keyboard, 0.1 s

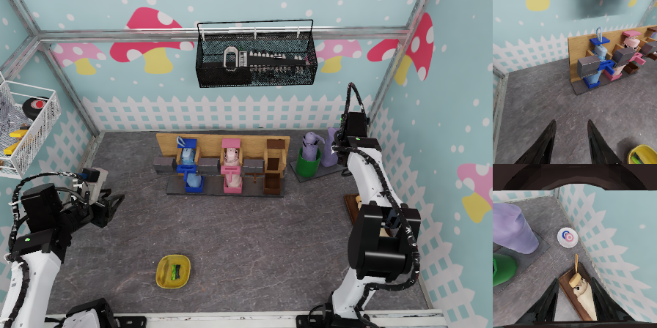R 359 695 553, 54 72 43, 82 -34 -46, 48. L -364 671 410, 37 47 80, 91 0 -41, 43. Camera 882, 0 79 61, 100 0 0

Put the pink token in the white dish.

L> x1
